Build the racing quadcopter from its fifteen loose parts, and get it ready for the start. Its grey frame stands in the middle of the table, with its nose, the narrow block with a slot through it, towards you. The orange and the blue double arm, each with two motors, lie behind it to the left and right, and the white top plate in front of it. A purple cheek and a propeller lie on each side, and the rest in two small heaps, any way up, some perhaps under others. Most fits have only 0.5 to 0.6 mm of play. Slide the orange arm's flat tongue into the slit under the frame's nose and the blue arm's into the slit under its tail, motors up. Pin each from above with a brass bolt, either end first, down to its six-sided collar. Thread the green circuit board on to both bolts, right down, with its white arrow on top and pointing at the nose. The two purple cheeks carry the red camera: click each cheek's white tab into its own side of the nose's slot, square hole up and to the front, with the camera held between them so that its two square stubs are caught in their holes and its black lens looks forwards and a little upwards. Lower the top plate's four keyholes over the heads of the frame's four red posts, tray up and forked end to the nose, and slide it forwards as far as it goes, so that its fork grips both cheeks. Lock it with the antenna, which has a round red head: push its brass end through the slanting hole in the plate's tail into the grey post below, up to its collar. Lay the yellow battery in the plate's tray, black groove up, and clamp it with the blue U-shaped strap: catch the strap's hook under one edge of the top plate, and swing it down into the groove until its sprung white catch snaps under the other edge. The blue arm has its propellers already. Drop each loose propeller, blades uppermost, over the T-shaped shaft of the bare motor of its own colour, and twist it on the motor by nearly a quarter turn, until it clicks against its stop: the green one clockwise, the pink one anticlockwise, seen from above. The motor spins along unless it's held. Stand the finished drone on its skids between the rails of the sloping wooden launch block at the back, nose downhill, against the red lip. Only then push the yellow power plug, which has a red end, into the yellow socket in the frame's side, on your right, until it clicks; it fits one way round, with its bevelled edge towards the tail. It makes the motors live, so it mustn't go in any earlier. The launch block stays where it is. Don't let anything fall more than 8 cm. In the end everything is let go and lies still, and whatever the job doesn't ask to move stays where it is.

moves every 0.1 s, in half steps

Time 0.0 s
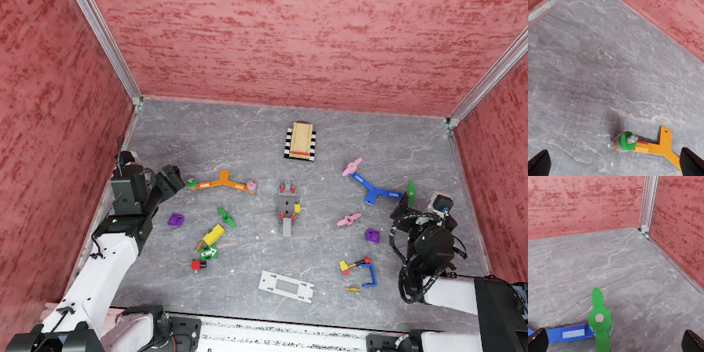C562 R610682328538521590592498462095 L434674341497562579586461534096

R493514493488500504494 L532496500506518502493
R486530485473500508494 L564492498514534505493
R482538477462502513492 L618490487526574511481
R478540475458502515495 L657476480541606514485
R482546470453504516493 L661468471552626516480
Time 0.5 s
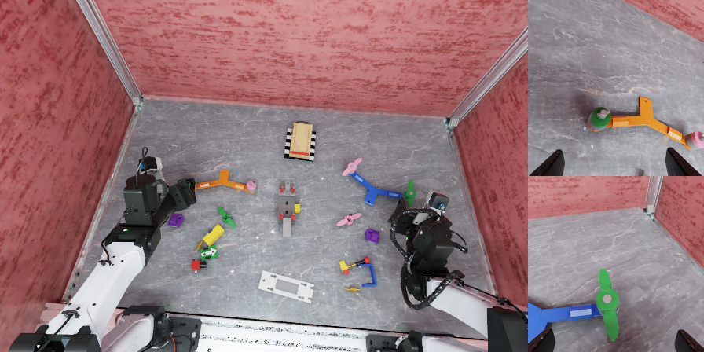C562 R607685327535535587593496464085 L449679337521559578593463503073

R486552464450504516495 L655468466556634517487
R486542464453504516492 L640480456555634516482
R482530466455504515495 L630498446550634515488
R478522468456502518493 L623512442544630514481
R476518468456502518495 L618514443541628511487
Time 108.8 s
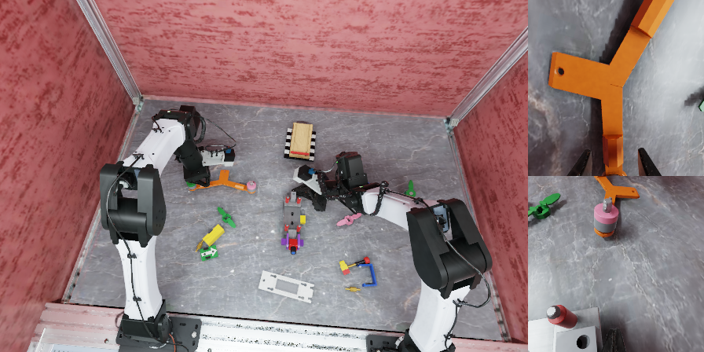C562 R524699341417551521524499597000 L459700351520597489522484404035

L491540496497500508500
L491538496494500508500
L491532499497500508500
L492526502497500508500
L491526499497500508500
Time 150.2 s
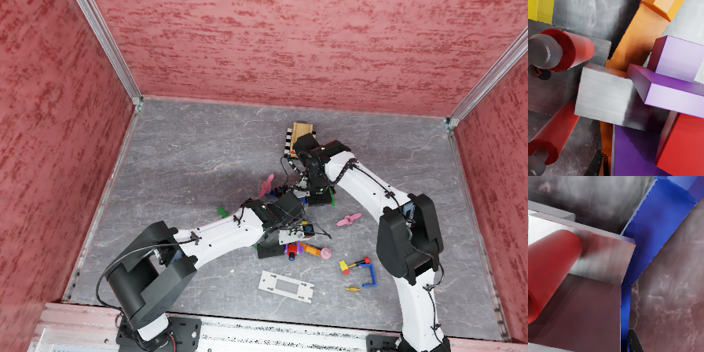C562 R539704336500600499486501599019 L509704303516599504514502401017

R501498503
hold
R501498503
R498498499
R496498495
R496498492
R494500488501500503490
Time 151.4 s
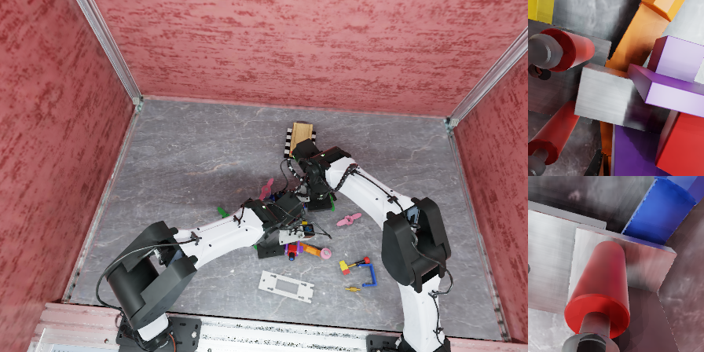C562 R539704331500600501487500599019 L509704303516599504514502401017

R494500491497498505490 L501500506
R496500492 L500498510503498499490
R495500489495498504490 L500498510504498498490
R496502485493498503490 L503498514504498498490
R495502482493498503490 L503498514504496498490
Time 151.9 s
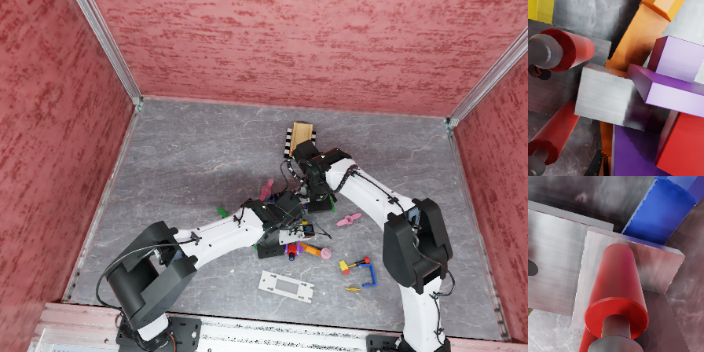C562 R538704331500600501487499599019 L509704303516599504514502401017

R496502478492498502490 L503498514506496499490
R495502479492498502490 L503498514506496499490
R495502479492498502490 L503498514506496499490
R495502479492498502490 L503498514504496498490
R495502479492498502490 L503498514504496498490
R495502479492498502490 L503498514504496498490
R495502479492498502490 L503498514506496499490
R496502481492498502490 L503498514506496499490
R496502481492498502490 L503496514504496498490
R496502481492498502490 L503498514504496498490
R496502481492498502490 L503498514504496498490
R496502481492498502490 L503498514506496499490
R495502482492496502490 L503498514506496499490
R495502482492496502490 L504498515505496496490
R495502482492496502490 L503498517504496498490
R497502483492496502490 L503498517506496499490
R497502483492496502490 L504498515507496497490
R497502483492496502490 L503498517507496497490
R497502483492496502490 L503498517507496497490
R496502485492496502490 L503498517507496497490
R496502485492496502490 L503498517507496497490
R496502485492496502490 L503498517507496497490
R496502485492496502490 L503498509504498498490
R496502485492496502490 L503500502503500499490
R496502485492498502490 L503500499
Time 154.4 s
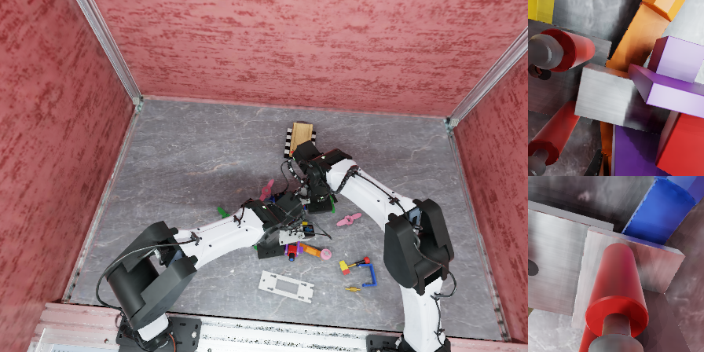C562 R539704330500600500487500599019 L509704302515599504513502401017

R496502485493496503490 L502500497500500500490
R494502488493498503490 L500500500500500500518
R493502493495498504490 L501500503501500498518
R495502497 L501500506503500499514
R501502516 L511488512506500495500
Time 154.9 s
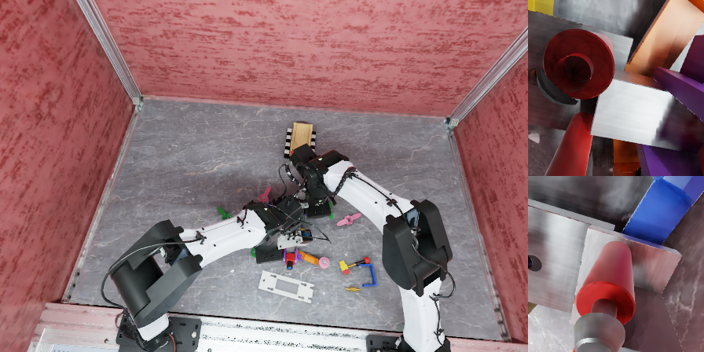C562 R537704325498600494485506599019 L507707299511599499514497401034

R510502524508502498490 L518480523511500491500
R509502526508502498490 L517480524512500489500
R513500534514504497490 L518480523511502491500
R518500541517506497490 L518480523511502491500
R514500539517504497515 L518482523511502491500
R511500537515504496515 L517482521511500491500
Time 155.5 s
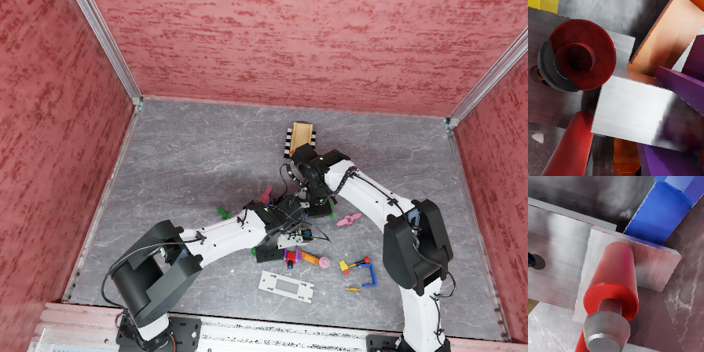C562 R537704325498600493485507599026 L507707300511599501514500401034

R509500536515504496511 L516482516508500491500
R509504543519506494500 L513484509503502492500
R510506546521506495500 L512484504501502491500
R510506546521506495500 L512486504501500491500
R508506545521506495500 L504470501499500494500
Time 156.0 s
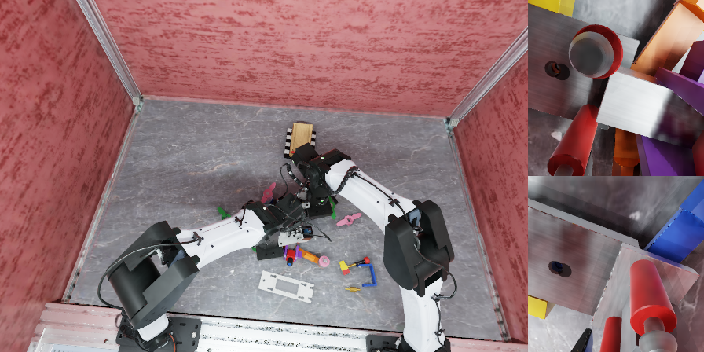C562 R537703325497600493484507598032 L508705302513599505514503401034

R508506542519506494500 L495458494496500499500
R507504536516506494500 L481444485491498506500
R506504526512506496500 L468438473486498513500
R508484513505504496500 L446428470484486513500
R509466501499502497500 L424426466481474514500
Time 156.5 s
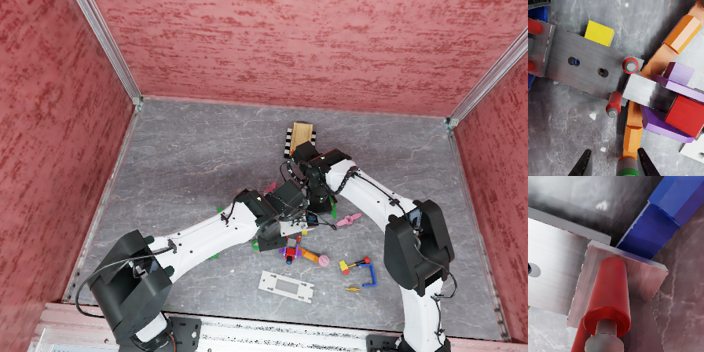C562 R538703329499600499486501599032 L510690306520597510518507402034

R509444501501504496500 L382424477484446506500
R510430500501506496500 L354420486487424498500
R522424472502512490500 L329438484490412493500
R537422443503520482500 L319464477488408489500
R558438382499526470500 L322496479487420491500
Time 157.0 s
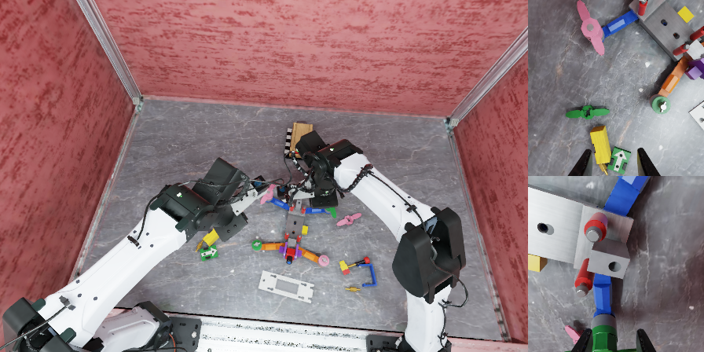C562 R542690329504600506494495600032 L482668312525592530564508423034

R571456335494530459500 L330512489490430490500
R567484305490526454500 L355540492486446495500
R559498307492526455500 L380564487483458496500
R553514322495520462495 L431582474475478497500
R550524333494516467500 L467588463471492499500
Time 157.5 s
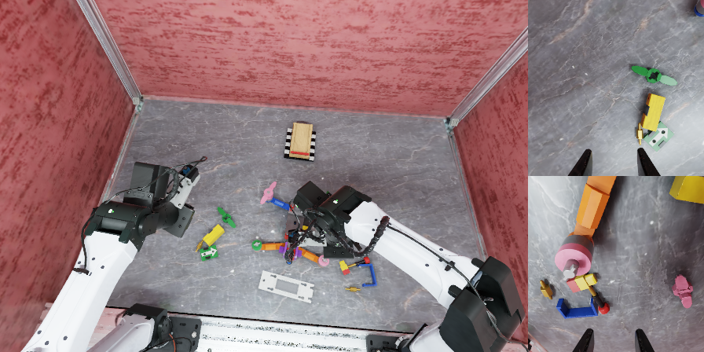C562 R551687294526597502505497600029 L453670315514590541589507455034

R548532358495508475500 L499568463475504497500
R544536380495502479500 L508552467478508497500
R540536414494500484500 L511540471481508496500
R534534441493500485500 L509536472482506497500
R521524466494500488500 L509538470480506498500
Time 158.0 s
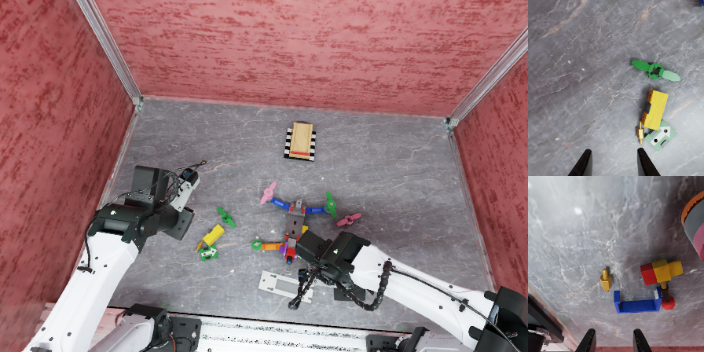C562 R558693275535594500506498600028 L453673314515591539588505454034

R515516479494500491500 L507538469480504498500
R507508486495498494500 L508534471481504499500
R510508485495498494500 L504526476484504499500
R511506484494498491500 L503516482488502499500
R513506482494498491500 L501508488493500500500
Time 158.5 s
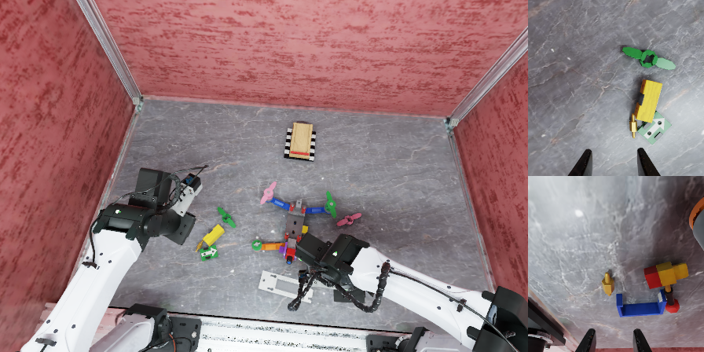C562 R558694274535594500506498600028 L454677311517593532588501452034

R512504486493498493500 L502504494
R512504489493498493500
R510502492495498494500
R508502491495498494500
R506502495496500495500
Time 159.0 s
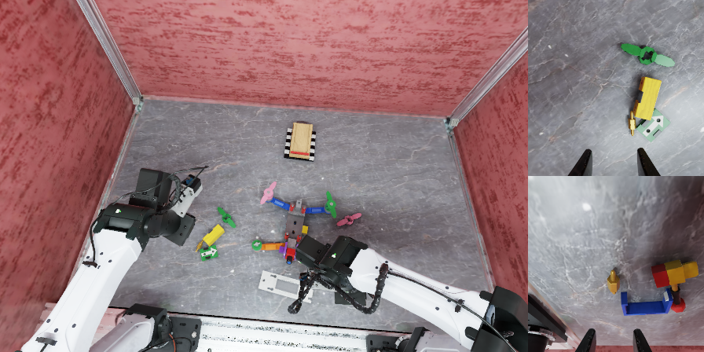C562 R559694273537593498506499600028 L454678310516594531588501452034

R505502496
hold
hold
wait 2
R501520503
R501536506503500502500
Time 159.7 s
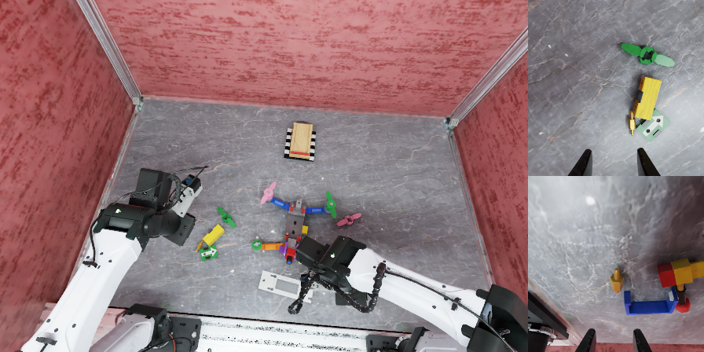C562 R560695272539592497506501600028 L454678310516594531588500452034

R497538508
R495538511505502506500
R491532513505502506500
R495530511504502505500
R493520510504502505500
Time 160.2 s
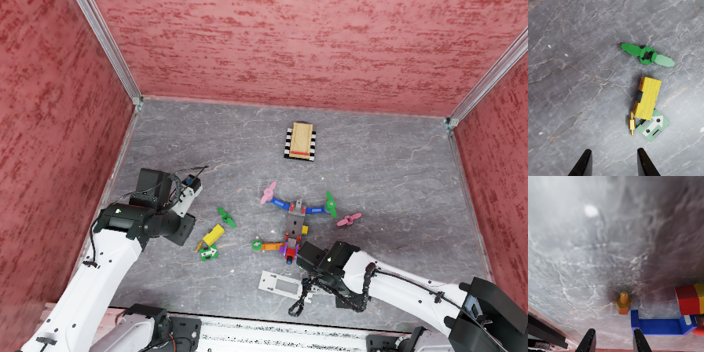C562 R562701271541591496506502600028 L454678310516594531588500452034

R491512513505500506500
R491514513505500506500
R491518513505500506500
R493520514505500506500
R494522513504500505500
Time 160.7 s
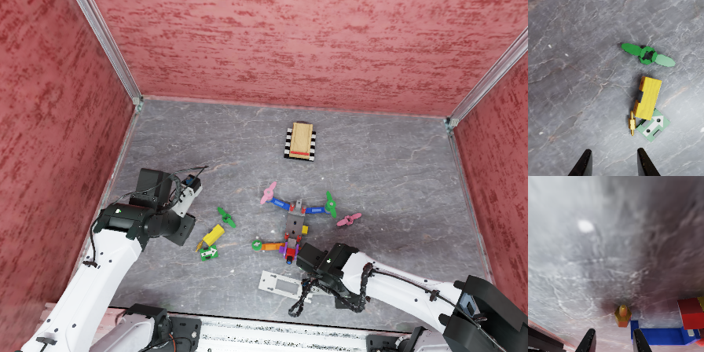C562 R562703271540592497506501600027 L454678310516594531588501452034

R496522512504502505500
R498520510
R496514512
R494508513504500505500
R492506512504500505500
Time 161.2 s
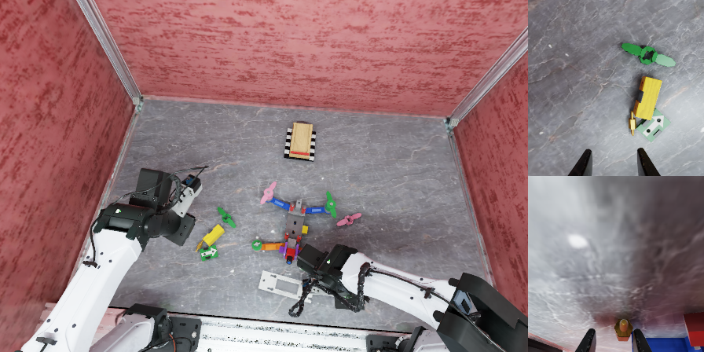C562 R562706271540592497506501600027 L454678310516594531588501452034

R494504513
R495504511
R496504509
R495502507
R498502503
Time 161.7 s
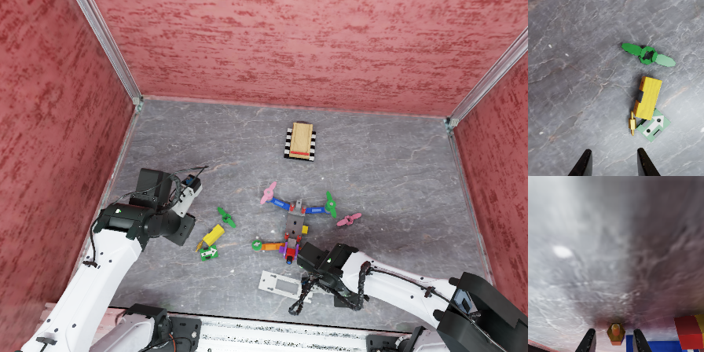C562 R562706272538592498506500600027 L454678310516594531588501452034

hold
hold
R500500500500500500472
R500500500500500500472
R500498500500500500489
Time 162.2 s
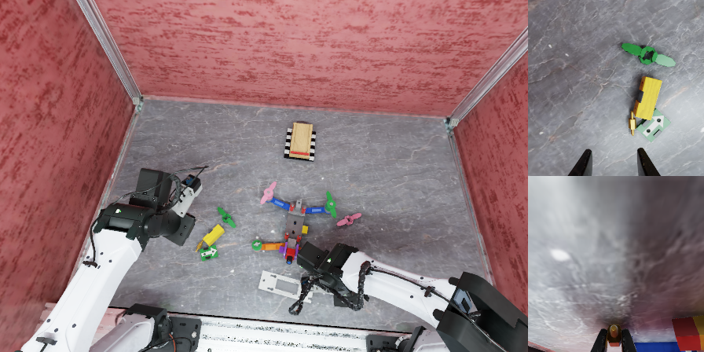C562 R562706273538592498506500600011 L454678310516594531588501452034

R501498498500500500489
R500498500500500500489
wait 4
R507476493497500498490 L506522499506498499493
R514452487495500494490 L510546500509492497493
R513418485492500494490 L514578483509490497488
R506392487490500498490 L515588479512488496492
R453376526503506531490 L512572479511490498495
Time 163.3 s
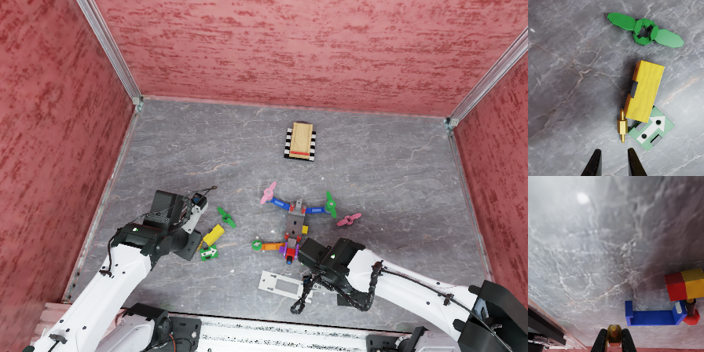C562 R561696273538592497506501600011 L456694303515594529589500454020

R406368559515512562490 L507552486508492498500
R386368591531524592490 L505516506509494497500
R384372607541528606490 L504498515509496497500
R406398598541530606490 L503488517509496497500
R408416590541526602490 L502490511508498498500
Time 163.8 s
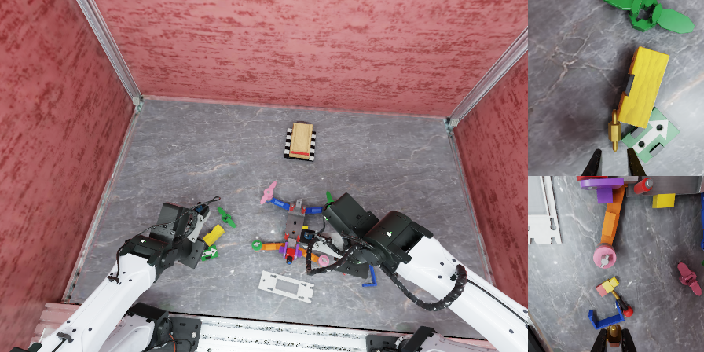C562 R548674290491598516527487595011 L457699302515594531590500456020

R414432579540522596490 L500492507506498499500
R420442573538520589490 L501492506
R424442571538520585490 L499494504
R425436572540518583490 L499496502
R428432572540516579490
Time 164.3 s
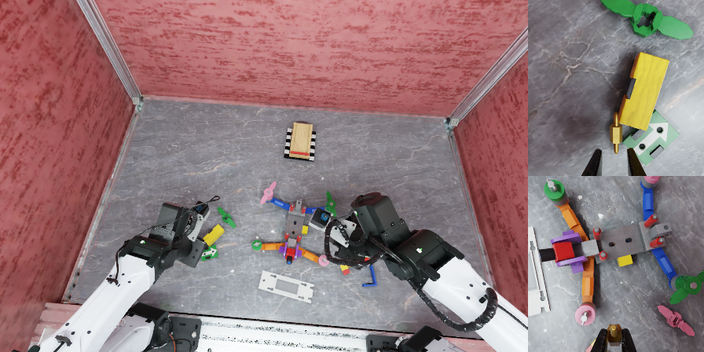C562 R541673299458584535547487587011 L457698302515593533590501456020

R432428570541514577490
R433428568539514573490
R437426566540512572490
R438422564541510567490
R441422564542508566490
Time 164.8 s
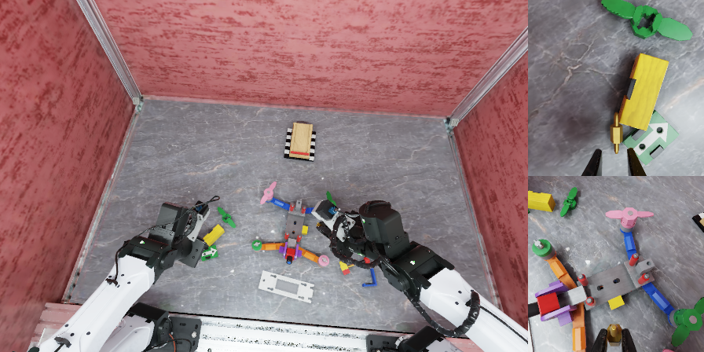C562 R536674307442564550559491580011 L457698303515593533590501456020

R438424562541506560490
R439430560538504558490
R440440558537504552490
R441442554538502551490
R442454552537500545490
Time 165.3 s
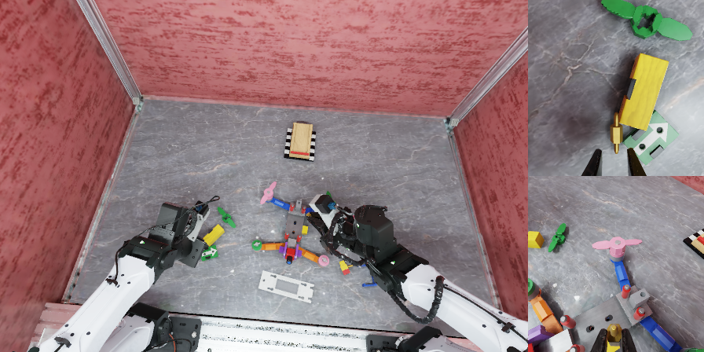C562 R530679315436549559566496575011 L457698303515593533590501456020

R441464549536498542490
R447496538526496533490
R455522530519496525490
R464522517514496519490
R469514510513496516490
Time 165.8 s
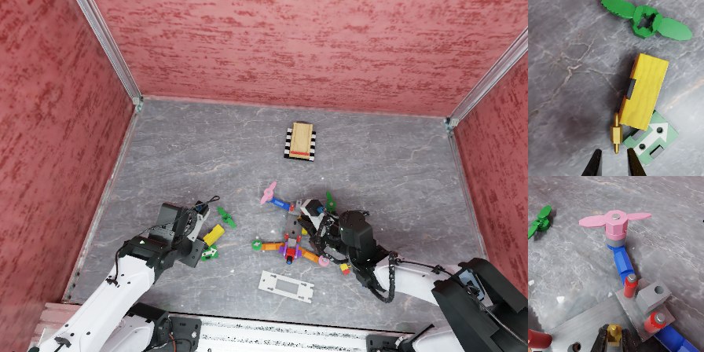C562 R527695318435548559567500575011 L457698303515593533590501456020

R470476511518496520490
R474468509515496517490
R479468502511496515490
R479468502510496514490
R479468502510496514490
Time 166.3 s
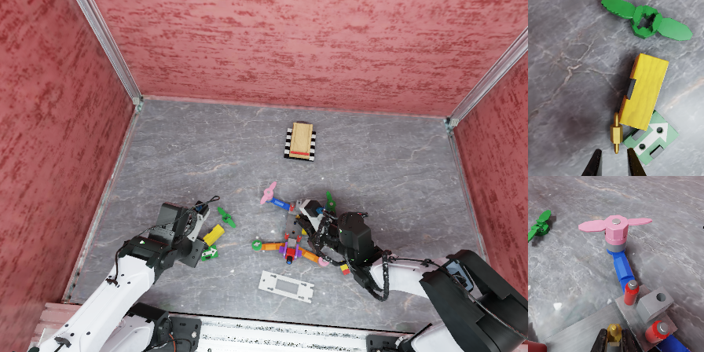C562 R526696319434545560566499575011 L457698303515593533590501456020

R479468502510496514490
R481468504510496514490
R483468503509496511490
R487470505510498510490
R491474506510498507490
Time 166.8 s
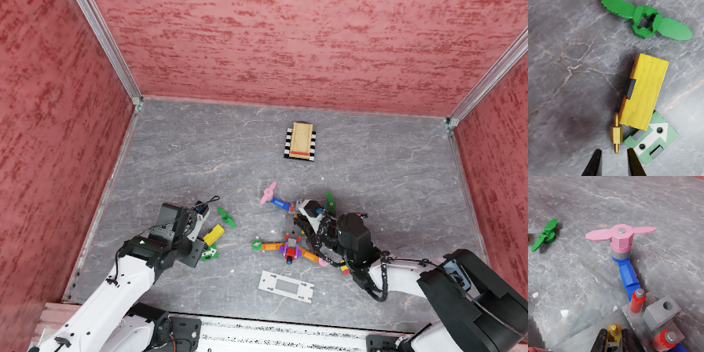C562 R524694319431541560566500575011 L457698303515593533590501456020

R494480505507498505490
R498488503
R501494503
R502494504
R502494504
R502496504
R501496503
R501496503
R499496502
R499496502
R499496502
R499496502
R499496502
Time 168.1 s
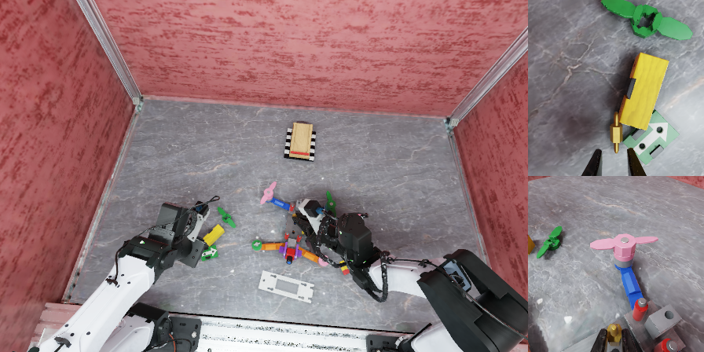C562 R523692319430539560565500576011 L457698302515593533590501456020

hold
hold
hold
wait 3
R503506495500504500490
R506510492500508500490
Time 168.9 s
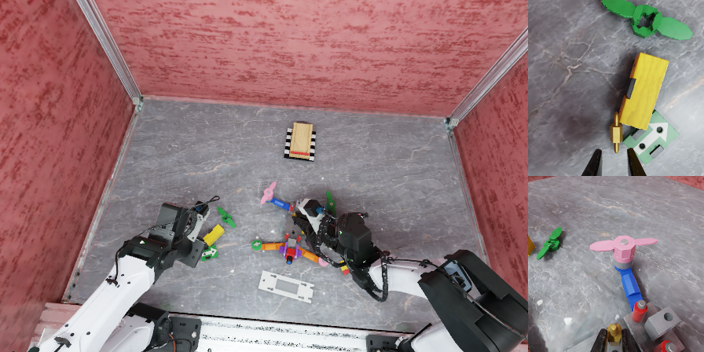C562 R523692319430539560565500576011 L457698302515593533590501456020

R508512491500510500490
R510516485500512500490
R513518485500514500490
R512518486499514502490
R510512492499512502490
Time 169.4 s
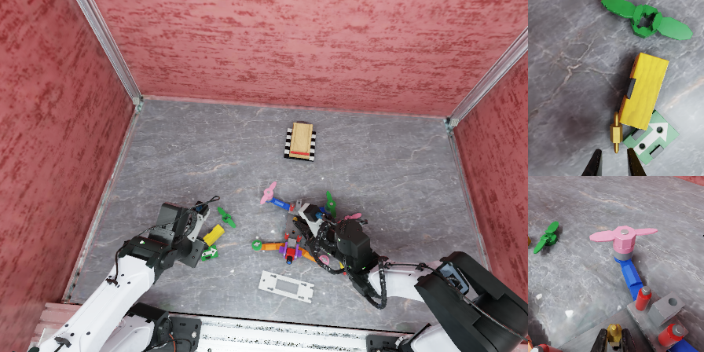C562 R524694317433540563568499573011 L457698302515593533590501456020

R509508497501510503490
R508508498499508502490
R508510496499506502490
R506512495
R505510493
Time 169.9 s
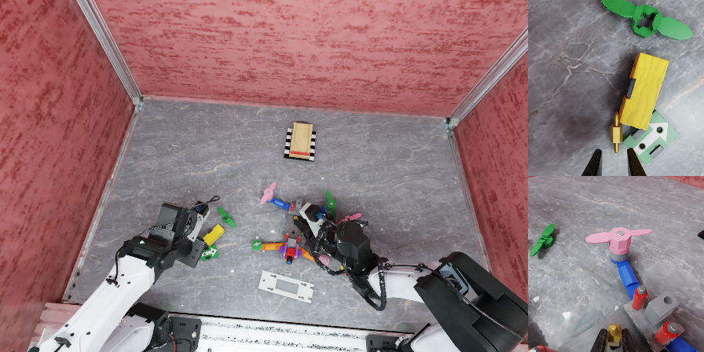C562 R524693317434539565570499571011 L457698302515593533590501456020

R505510493
R502510497
R503508499
R501508498
R501504498
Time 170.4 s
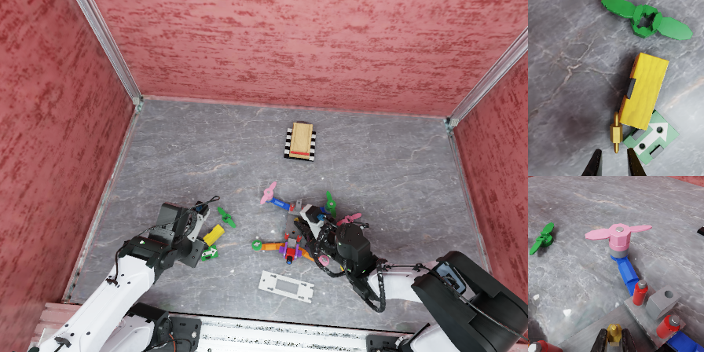C562 R525694317435539565571500571011 L457698302515593533590501456020

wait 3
R498504499
R498504499498500496490
R498506499498500499490
R499508502
R498510503
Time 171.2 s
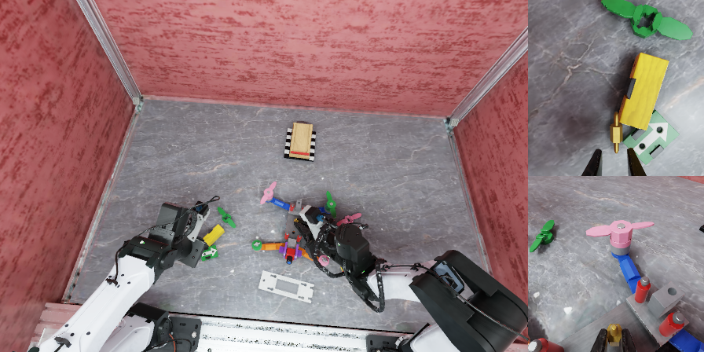C562 R524695317435540565571500571011 L457698302515593533590501456020

R498510503
R499512504
R499516502498502499490
R499516502
R500512500
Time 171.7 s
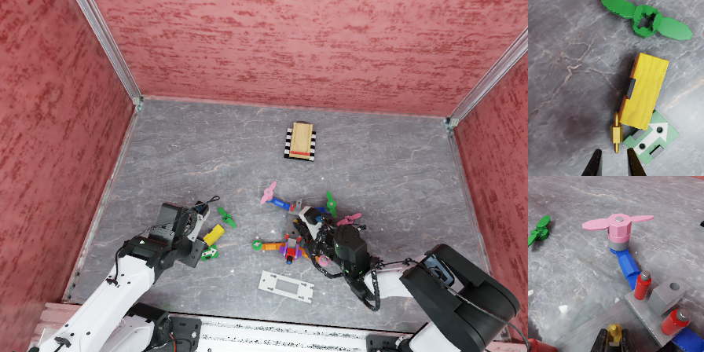C562 R524698317436540566571500570011 L457698302515593533590501456020

R502506501
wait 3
R500502500
R500500500
R500500500500500500514
R500500500500500500506
hold
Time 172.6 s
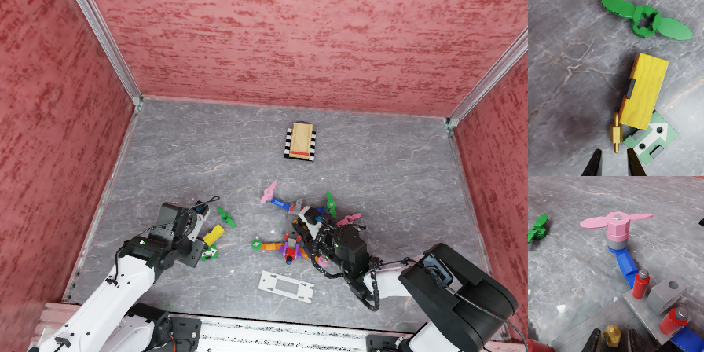C562 R525698317436540566572500569019 L457698302515593533590501456020

hold
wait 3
R507494493498500499500
R515486486495500497500
R522474479495500497500
R524458475
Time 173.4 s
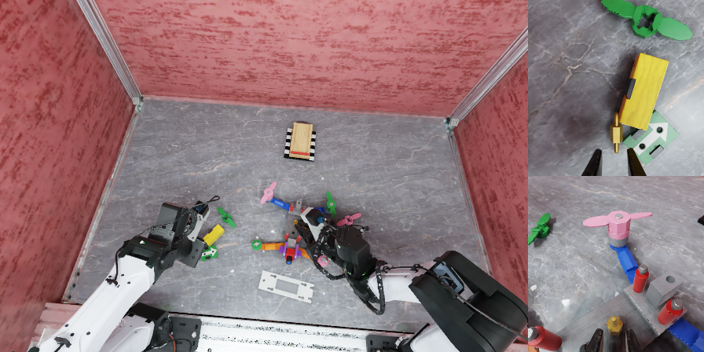C562 R526695315437541566572500569017 L457698302515593533590501456020

R519456479500498500500
R517462485500500500500
R514482490
R512496494
R511506495
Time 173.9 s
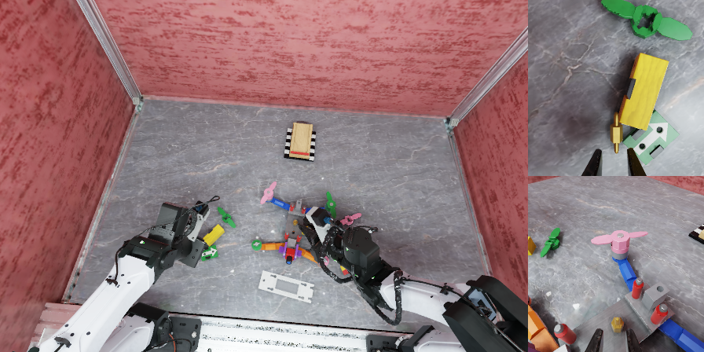C562 R527689313436539566572500570017 L457698302515593533590501456020

R509506497
R508500498
R508500498
R507498500
R503496499
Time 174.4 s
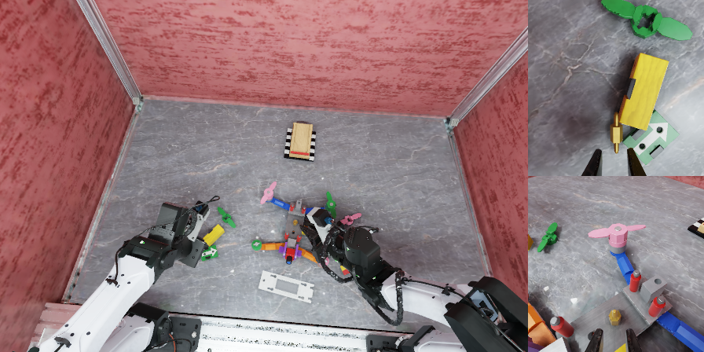C562 R528690313437541566572500569017 L457698302515593533590501456020

R500496500
hold
hold
hold
L503514507
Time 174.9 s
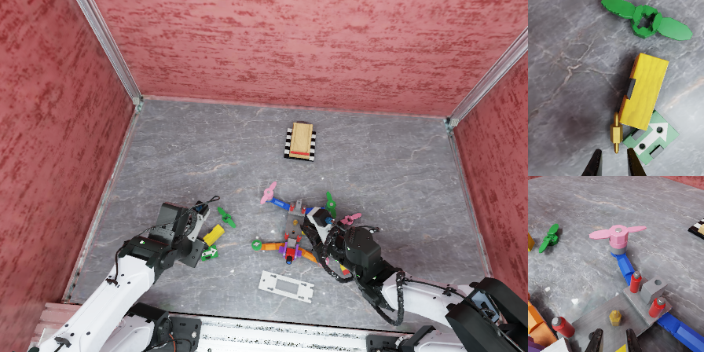C562 R528690313436540566572500569017 L457698302515593533590501456020

L505526511503500499500
L507532515
L505532513
L506532509506500499500
L504530505
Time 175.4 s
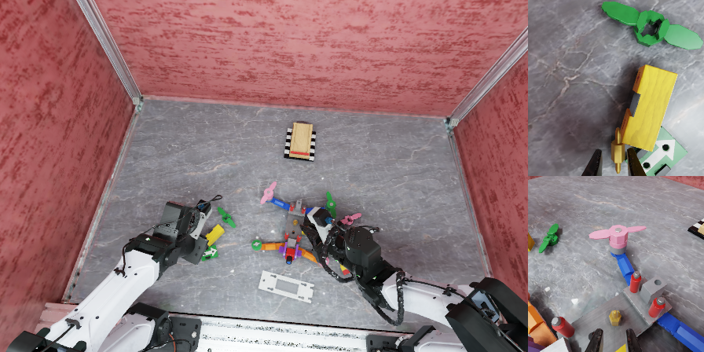C562 R528690313436540566572500569017 L458702305516593534590501456020

L503528499
L499528494499498502500
L498530492
L497530491496498502500
L495526489
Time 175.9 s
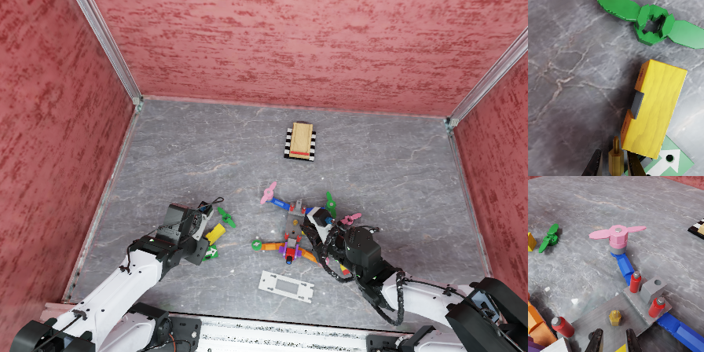C562 R528690313436540566572500569017 L458705305516593534590501456020

L497518491
L497514491
L497514491
L497514491
L497512491
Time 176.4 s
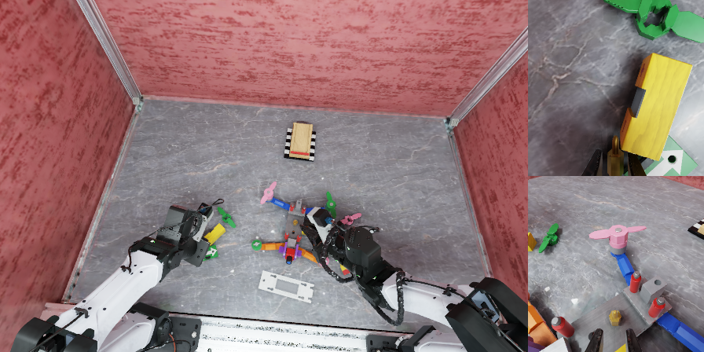C562 R528690313436540566572500569017 L458706304515593534590501457020

L498508496
hold
hold
hold
L499502497497500501481
